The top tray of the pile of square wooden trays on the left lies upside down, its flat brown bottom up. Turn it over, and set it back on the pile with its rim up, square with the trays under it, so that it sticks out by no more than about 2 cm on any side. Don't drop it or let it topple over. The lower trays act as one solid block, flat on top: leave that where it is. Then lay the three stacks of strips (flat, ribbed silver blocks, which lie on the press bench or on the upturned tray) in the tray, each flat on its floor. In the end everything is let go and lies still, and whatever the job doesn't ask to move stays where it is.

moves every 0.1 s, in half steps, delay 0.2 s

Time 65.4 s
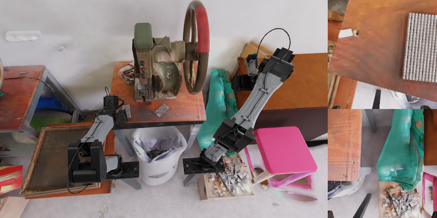C560 R591653368497588547600500506092 L437717355485589543595501531074

L521514551511502501500
L506498537511498501500
L503488524508496502500
L502482517508496502500
L501480519508498502500
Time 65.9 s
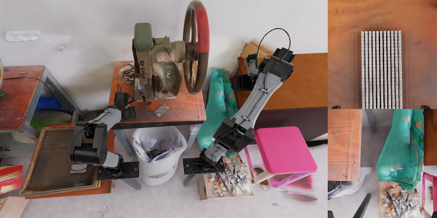C560 R591653368497588547600500506092 L447723366490588546598501520074

L501480519508498502500
L504480518508498502500
L504480518509498500500
L503480520509498500500
L504480518509498500500
L506480519509498500500
L506480519508498502500
L504480518508498502500
L503480520508498502500
L503480520509498500500
L503480520509498500500
L503478520511498501500
L506478519509498500500
L506478519509498500500
L504478518509498500500
L504480518509498500500
L506478519511498501500
L506478519509500500500
L504480518508498502500
L504478518511498501500
L504478518511498501500
L500492522509498500500
L495506527508496502500
L496516525506498501500
L494522520
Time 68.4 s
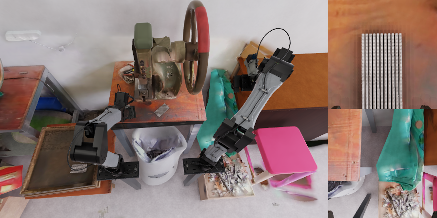C560 R591653368497588547600500506092 L447723366490588547598500521074

L493518517
L494518512
L495516509
L496514507
L497516496499500502495
